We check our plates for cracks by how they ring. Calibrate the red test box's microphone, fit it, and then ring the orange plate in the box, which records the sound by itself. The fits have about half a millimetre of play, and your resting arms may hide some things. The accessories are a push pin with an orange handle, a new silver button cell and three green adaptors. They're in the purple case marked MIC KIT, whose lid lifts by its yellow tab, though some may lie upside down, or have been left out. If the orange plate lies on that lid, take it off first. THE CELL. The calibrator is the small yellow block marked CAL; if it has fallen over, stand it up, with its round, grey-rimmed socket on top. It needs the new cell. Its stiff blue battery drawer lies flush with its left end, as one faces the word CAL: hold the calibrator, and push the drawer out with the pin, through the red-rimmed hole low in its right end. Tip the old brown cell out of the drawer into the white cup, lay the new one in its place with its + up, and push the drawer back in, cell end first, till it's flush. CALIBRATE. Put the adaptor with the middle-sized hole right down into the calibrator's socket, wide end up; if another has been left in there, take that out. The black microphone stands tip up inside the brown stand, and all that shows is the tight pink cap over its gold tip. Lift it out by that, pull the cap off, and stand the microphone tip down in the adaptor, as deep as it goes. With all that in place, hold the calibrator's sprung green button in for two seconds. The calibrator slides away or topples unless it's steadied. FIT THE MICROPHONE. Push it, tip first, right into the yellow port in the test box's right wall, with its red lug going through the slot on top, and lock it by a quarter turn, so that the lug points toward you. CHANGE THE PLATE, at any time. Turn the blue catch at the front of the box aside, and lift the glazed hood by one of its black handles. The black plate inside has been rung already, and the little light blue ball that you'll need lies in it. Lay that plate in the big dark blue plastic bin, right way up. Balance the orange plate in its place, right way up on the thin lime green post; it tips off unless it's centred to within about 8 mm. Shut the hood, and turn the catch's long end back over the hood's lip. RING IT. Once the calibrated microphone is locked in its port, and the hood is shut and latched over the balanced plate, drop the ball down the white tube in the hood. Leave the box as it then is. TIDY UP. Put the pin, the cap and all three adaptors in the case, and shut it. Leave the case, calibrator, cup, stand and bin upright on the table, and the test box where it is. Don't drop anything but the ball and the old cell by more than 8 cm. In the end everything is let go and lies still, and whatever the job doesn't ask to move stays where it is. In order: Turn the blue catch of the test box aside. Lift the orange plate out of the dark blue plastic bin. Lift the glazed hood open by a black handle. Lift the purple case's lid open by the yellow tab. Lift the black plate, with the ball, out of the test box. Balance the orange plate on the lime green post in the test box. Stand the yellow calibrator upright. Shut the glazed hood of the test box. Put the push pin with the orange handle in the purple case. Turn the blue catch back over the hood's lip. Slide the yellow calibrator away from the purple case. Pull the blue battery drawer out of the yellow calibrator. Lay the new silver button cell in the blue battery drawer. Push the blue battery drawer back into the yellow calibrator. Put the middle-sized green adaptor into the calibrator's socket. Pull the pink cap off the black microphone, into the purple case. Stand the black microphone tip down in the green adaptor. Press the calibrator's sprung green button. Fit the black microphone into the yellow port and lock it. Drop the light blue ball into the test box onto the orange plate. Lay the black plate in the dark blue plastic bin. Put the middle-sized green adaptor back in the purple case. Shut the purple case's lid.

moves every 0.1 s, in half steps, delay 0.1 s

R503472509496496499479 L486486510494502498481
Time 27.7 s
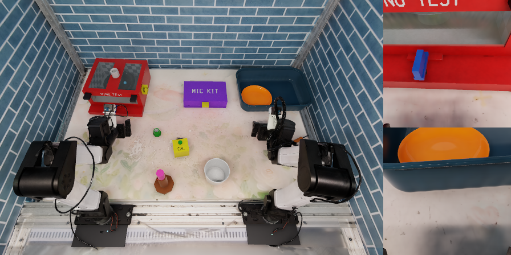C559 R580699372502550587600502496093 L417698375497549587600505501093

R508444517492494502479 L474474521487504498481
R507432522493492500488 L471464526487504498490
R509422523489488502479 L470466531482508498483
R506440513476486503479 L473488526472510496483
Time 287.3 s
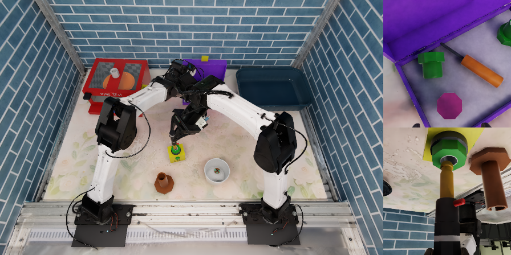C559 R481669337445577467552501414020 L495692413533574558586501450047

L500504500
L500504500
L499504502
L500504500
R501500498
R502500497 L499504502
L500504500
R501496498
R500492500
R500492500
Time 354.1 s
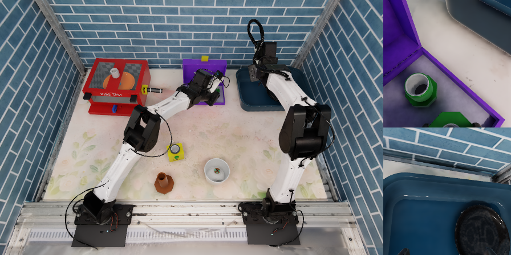C559 R575665419526563573593464497057 L528701415555563555570501429033

R500504500 L497514501
R500506500 L500504500
R500506500
R500504500
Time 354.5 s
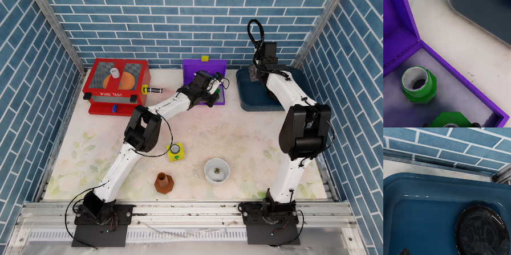C559 R575665419526563573593464497057 L528703414555564554570501429033

R500504500
R500504500
L499500502499500502517
L499500502499500502517
L500500500499500502516
L499496497
L501490498
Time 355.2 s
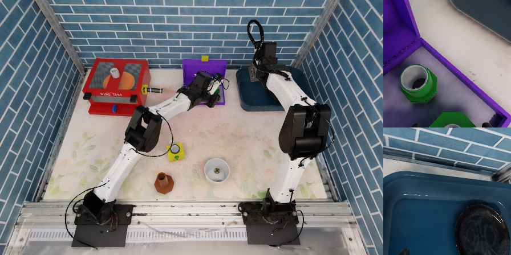C559 R575665419527563573593464497057 L528704414554564554570501429049

L500488500
L493462493
L486438486
L483430482501502498500
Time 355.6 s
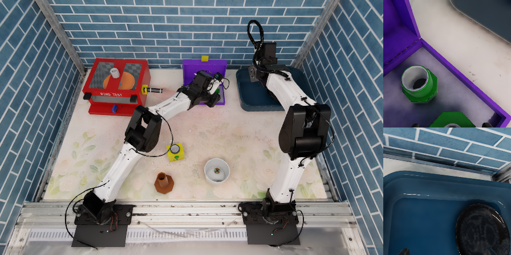C559 R575665419527563573593464497057 L528704414554565554570501429049

L465414470506500494500
L452404461511500491500
L447406465514498490500
R470502509504500505500 L446404474520498484500
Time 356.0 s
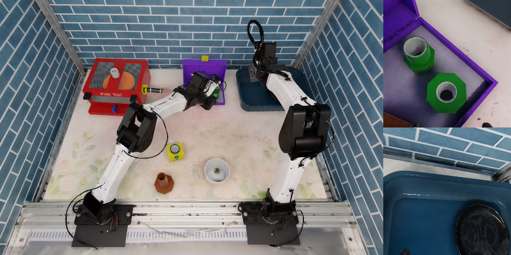C559 R575666419527563573593464497057 L520699406551569551571500429049

R443506517511498509500 L443412474524496482500
R423510526513498513500 L435426467521496483500
R405504531518498517500 L437426465521498483500
R405502531521498519500 L441420466525498480500
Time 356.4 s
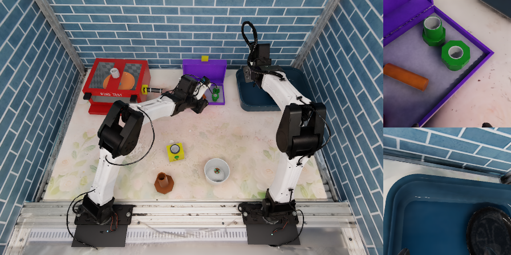C559 R566668421523563574594467499057 L509695399552565555573501432049

R414494532523502520500 L442420464525498480500
R416484533525502521500 L443420463525500480500
R415482535525502521500 L443424460524500482500
R415476535526502522500 L441428459521500483500
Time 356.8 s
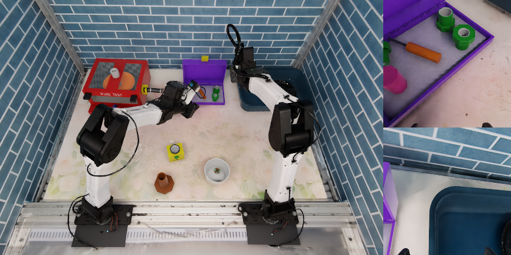C559 R552671424517559579596474499057 L498691391553560560575501434049

R412474535528502523500 L439432458521500483500
R411472533528502523500 L439434455521500483500
R413472534526500522500 L439438455520500484500
R413474534526500522500 L438440452522500485500
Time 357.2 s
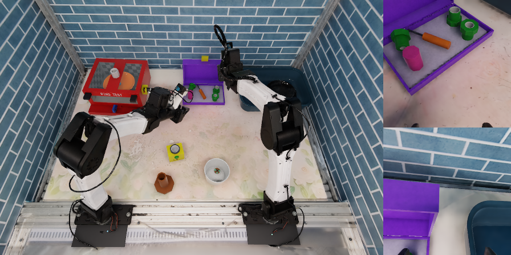C559 R538671428511553584598481498057 L487686384553555564577501436049

R411476533526500522500 L438440452522502485500
R414478532526502522500 L439446450522502485500
R412474528525500524500 L439448450520502487500
R416470526525500524500 L440450449519502489500
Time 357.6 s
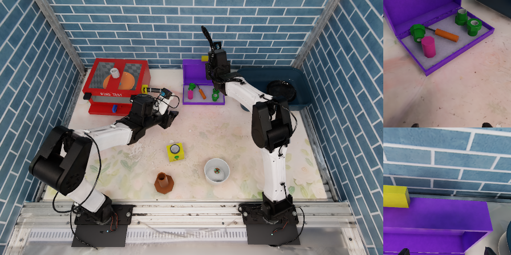C559 R526671432507547588599488499057 L477682377554550568579500438049

R422466523523500523500 L447454450519504489500
R445468519521500519500 L462460463517504492500
R468472512514502514500 L470470466514506493500
R487478508512502510500 L475476469513506494500
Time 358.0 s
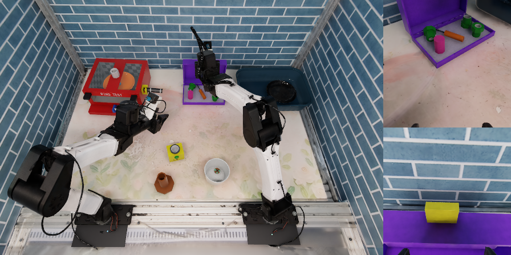C559 R514670434502540591600495500057 L468677371554544572580500440049

R493480507509504508500 L473480468511506495500
R494482506507502507500 L478480471512506496500
R494484506507502507500 L483480475511506498500
R494486506506502506500 L486486474508506498500
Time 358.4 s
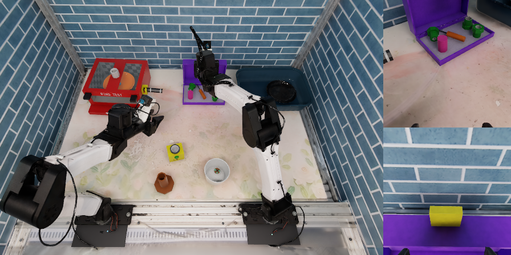C559 R514669435502539592600497499057 L463676368555541573580499440049

R497486505506502506500 L487488477508504498500
R495490504 L485490476507504497500
R497496501 L485494476506504499500
L488494478506504499500
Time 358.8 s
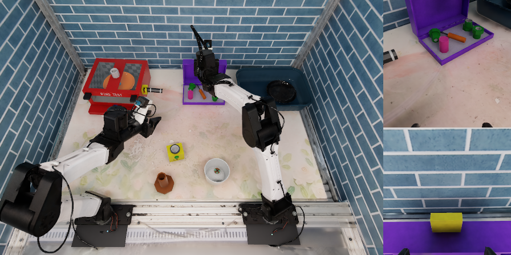C559 R514667436502537593600499498057 L461675366555540574580500441049

L493496481506506499500
L497500483504506501500
L498500484504506501500
L500498486504506501500
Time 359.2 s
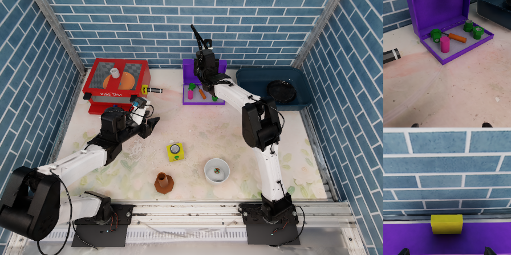C559 R514667436502537593600500498057 L460675365555539574580499441049

L500498486504504501500
L499496490
L499494494
L500494500
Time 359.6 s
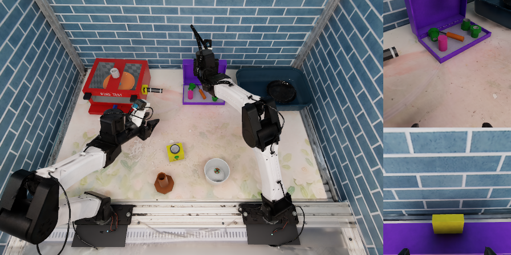C559 R514667436502537593600500498057 L460675364556538573579500439049

hold
hold
hold
hold
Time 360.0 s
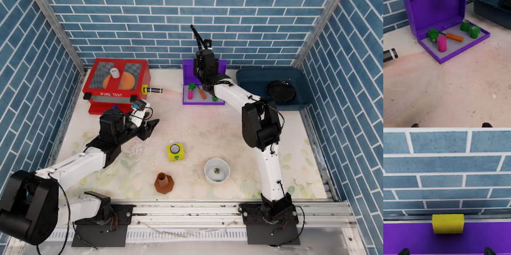C559 R514667436502537593600500498057 L460674364556538573579501439049

hold
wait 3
R502510516
R505520529497500498500
R503518531
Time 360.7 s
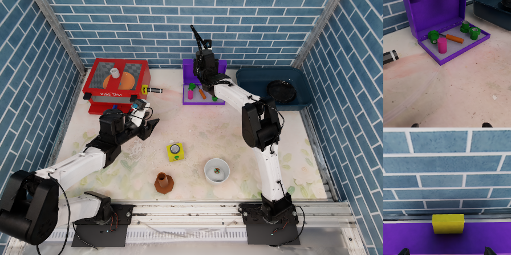C559 R513668437502536593600500498057 L460674364556537574579501439049

R505518529
R510512528
R512504532
R510504525
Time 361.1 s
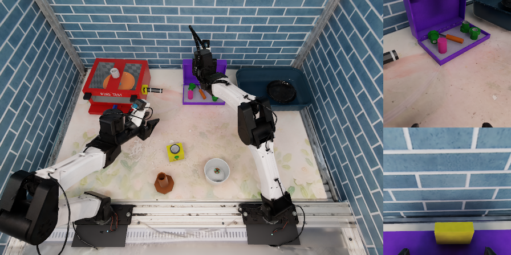C559 R513670441503537593600499497057 L460674364556537574579501439049

R506506520
R501506517
R498504521
R498504521498496499500
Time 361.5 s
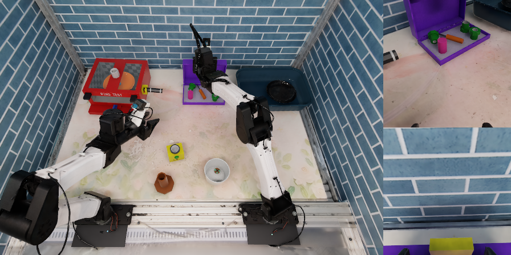C559 R513671444503537593600500497057 L460674364556537574579501439049

R501506520
R505508515
R505506511
R506504506
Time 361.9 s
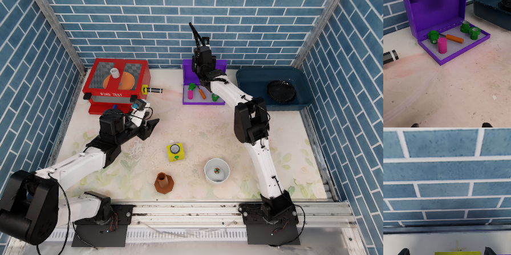C559 R513672446503537593600500497057 L460674364556537574579501439049

R504500505
R504500505
R504498505
R507500504
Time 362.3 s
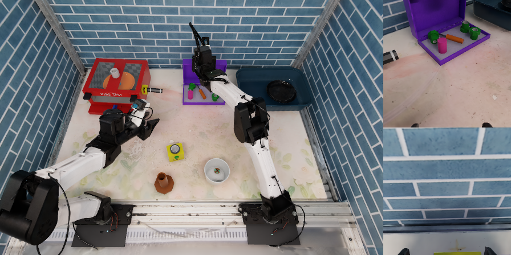C559 R513671446502537593600500498057 L460674364556537574579501439049

R503502502
hold
hold
hold
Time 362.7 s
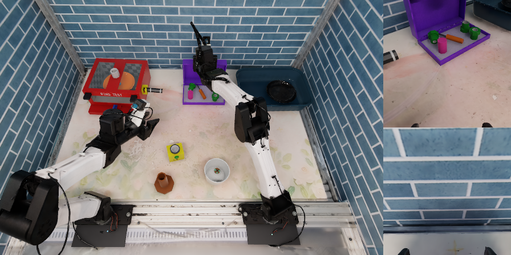C559 R513672447502538593600499498057 L460674364556537574579501439049

hold
hold
hold
R498498499502500501465
R500498500502500501465
